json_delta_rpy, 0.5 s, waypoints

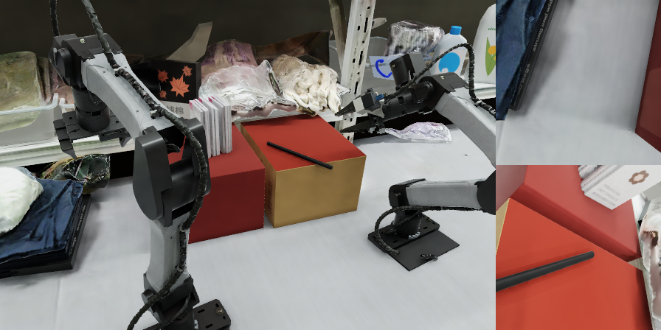R 158 -191 288, 54 74 -40, 69 -13 71, 41. L 272 359 305, 47 0 -88, 2 -100 0, 93. Camera -494 426 687, 75 -41 -52, -48 -88 0

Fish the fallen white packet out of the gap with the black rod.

{"right": {"position": {"x": -64.5, "y": 50.8, "z": -49.9}, "rotation": {"roll": -10.1, "pitch": -22.4, "yaw": 33.1}, "grip": 0.43}}
